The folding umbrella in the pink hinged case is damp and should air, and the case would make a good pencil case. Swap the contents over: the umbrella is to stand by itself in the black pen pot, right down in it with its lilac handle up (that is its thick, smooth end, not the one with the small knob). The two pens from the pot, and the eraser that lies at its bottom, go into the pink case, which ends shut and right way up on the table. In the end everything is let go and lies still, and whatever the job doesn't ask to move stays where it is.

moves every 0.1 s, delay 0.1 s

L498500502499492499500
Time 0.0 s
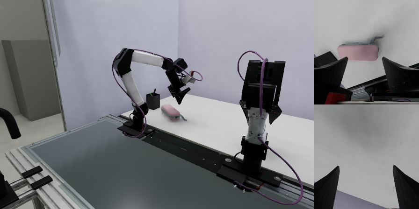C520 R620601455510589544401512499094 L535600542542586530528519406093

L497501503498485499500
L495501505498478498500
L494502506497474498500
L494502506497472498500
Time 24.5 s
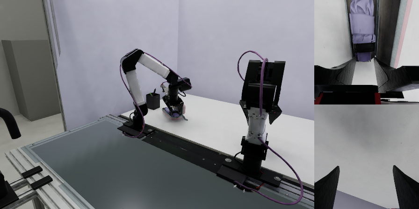C520 R620601455510589544401512499094 L529620536502585552591477535047

hold
hold
hold
L501504500
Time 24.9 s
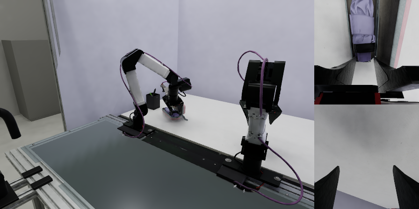C520 R620601455510589544401512499094 L529620537501585553591477535047

L501507500
L502509500
L502510500
L502512500
L500514500
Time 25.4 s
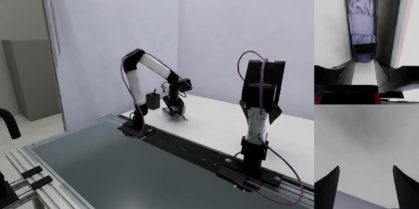C520 R620601455510589544401512499094 L530621537501585553591477535047

L499515500
L498513499
L498509499
L497507499
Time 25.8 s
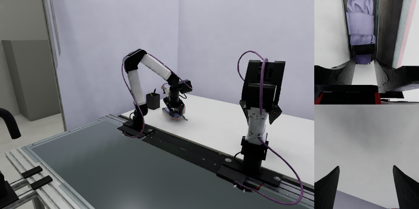C520 R620601455510589544401512499094 L531623537501585553591477535047

L497507499
L497507499
L497507499
L497506499
L498504498
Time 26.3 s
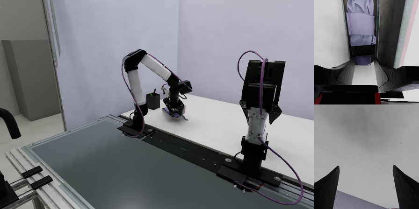C520 R620601455510589544401512499094 L530624537502584554591476534047

L498503498
L498502497
L498502497
L498502497
L498501497
L498501497
L499501497
L499501497
L499501498
hold
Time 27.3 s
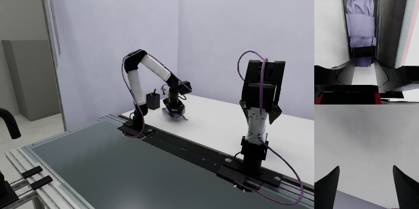C520 R620601455510589544401512499094 L530625537502584554591476534047

hold
hold
hold
hold
